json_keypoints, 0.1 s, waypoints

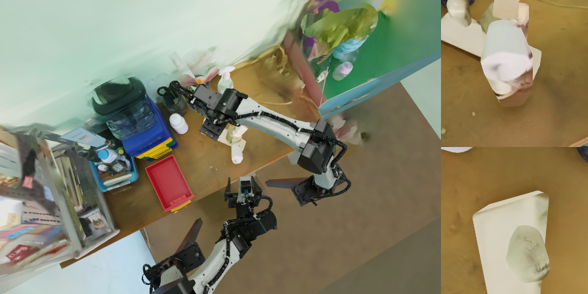R 380 -62 97, 11 14 -98, 51 -86 -7, 86. L 161 -45 84, 81 -38 -46, -43 -90 -1, 77. Camera 189 23 928, 13 -7 -99, -48 -88 0
{"right": {"points": [367.2, -79.3, 214.9, 353.1, -17.0, 100.4, 407.1, -107.7, 93.3]}, "left": {"points": [64.0, -0.2, 139.4, 139.9, -88.9, 83.6, 181.4, -1.8, 85.0]}}

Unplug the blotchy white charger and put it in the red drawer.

{"right": {"points": [365.2, -77.5, 203.9, 349.8, -16.5, 89.0, 403.9, -106.0, 82.1]}, "left": {"points": [74.7, -5.2, 139.3, 150.5, -93.1, 82.4, 191.2, -6.1, 83.4]}}
